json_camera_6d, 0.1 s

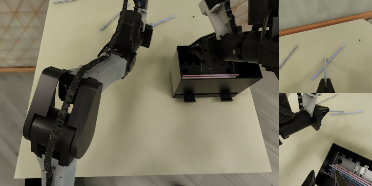R 144 -116 489, -45 -21 87, 86 -39 34, 30. L 14 -241 685, 29 -65 70, 94 31 -11, 5. Camera 654, 2 -38 -92
{"right": {"position": [0.144, -0.116, 0.489], "rotation": [-0.262, -0.897, -0.356, 0.855, -0.387, 0.345], "gripper": 0.030}, "left": {"position": [0.014, -0.241, 0.685], "rotation": [0.147, -0.690, -0.708, 0.944, 0.311, -0.107], "gripper": 0.005}}

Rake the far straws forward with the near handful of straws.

{"right": {"position": [0.144, -0.116, 0.489], "rotation": [-0.262, -0.897, -0.356, 0.855, -0.387, 0.345], "gripper": 0.031}, "left": {"position": [0.022, -0.209, 0.659], "rotation": [0.168, -0.704, -0.690, 0.933, 0.340, -0.121], "gripper": 0.003}}
